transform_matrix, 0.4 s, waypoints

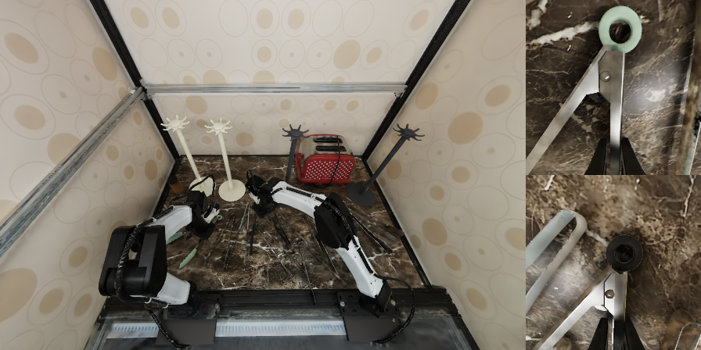R 356 52 20, 12 9 -99, 59 -80 0, 13. L 259 300 21, 9 -5 -99, -43 -90 0, 11. Camera -54 65 795, 64 -2 -77, -1 -100 1
right matrix: 0.795 0.594 0.124 0.356 0.587 -0.804 0.092 0.052 0.155 0.000 -0.988 0.020; gripper: 0.013
left matrix: 0.896 -0.434 0.091 0.259 -0.432 -0.901 -0.049 0.300 0.104 0.005 -0.995 0.021; gripper: 0.011

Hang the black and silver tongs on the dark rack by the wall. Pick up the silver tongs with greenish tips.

right matrix: 0.779 0.589 0.213 0.350 0.584 -0.806 0.095 0.030 0.227 0.050 -0.973 0.106; gripper: 0.000
left matrix: 0.876 -0.431 0.216 0.255 -0.430 -0.901 -0.051 0.288 0.217 -0.048 -0.975 0.112; gripper: 0.000
